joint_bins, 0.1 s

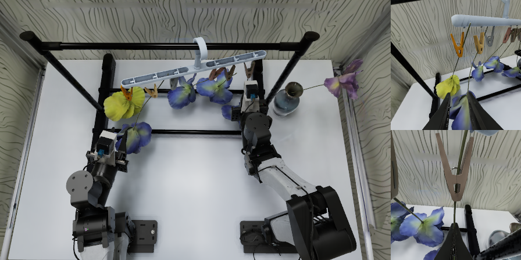R joints 19 82 29 44 16 -1, 406 -142 197, 99 4 -15, 5 -100 5, 2. L joints 10 18 22 -12 21 13, 246 211 256, 97 -19 -14, -22 -96 -17, 32. Camera 1 -5 974, 33 2 -94, 1 -100 -2

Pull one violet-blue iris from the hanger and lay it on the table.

127 125 129 119 122 145 0 128 128 128 128 128 128 84
